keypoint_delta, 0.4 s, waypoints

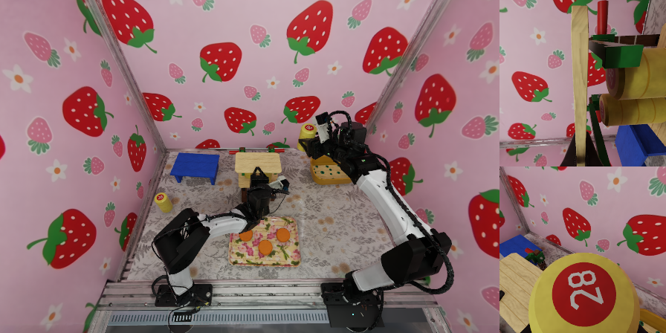R 213 519 566, -51 32 80, 84 -2 54, 56. L 30 645 515, -4 3 100, -4 100 -3, 6. Camera 893, 0 77 64, 100 0 0

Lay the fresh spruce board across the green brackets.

R500500500509500506491500495 L505496505499485500497497498
